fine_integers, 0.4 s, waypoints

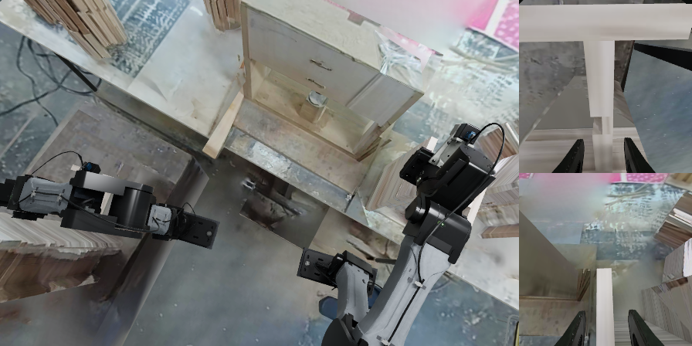R 286 -297 286, 71 -16 -68, -22 -98 -1, 40. L -30 462 67, 0 -2 -100, -1 -100 2, 39. Camera 2 1 968, 21 6 -98, 28 -96 1
28583,-29674,28649,27882,-3159,12153,3967,-2990,46240,6674,31202,-169,8,3927

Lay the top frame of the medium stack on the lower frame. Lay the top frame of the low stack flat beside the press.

28440,-29495,27922,27942,-3101,12087,2774,-2850,46254,6533,31201,10,9,2766
